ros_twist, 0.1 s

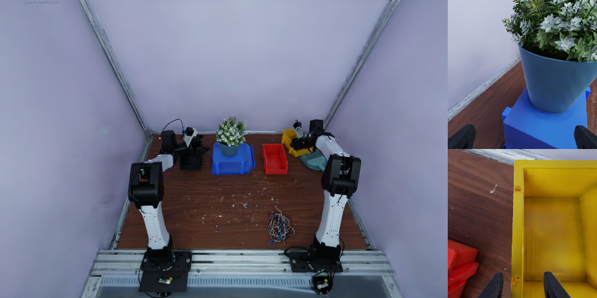R 578 -342 84, 57 20 -80, 32 -95 -1, 41. L 500 175 186, 43 -89 -14, -90 -44 2, 91. Camera -124 56 881, 64 2 -77, 1 -100 -1

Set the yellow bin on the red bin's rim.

right_twist: {linear: {x: 0.008, y: 0.003, z: -0.023}, angular: {x: 0.00, y: 0.00, z: 0.00}}
right_gripper: {position: 0.040}
left_twist: {linear: {x: 0.000, y: 0.000, z: 0.000}, angular: {x: 0.00, y: 0.00, z: 0.00}}
left_gripper: {position: 0.091}
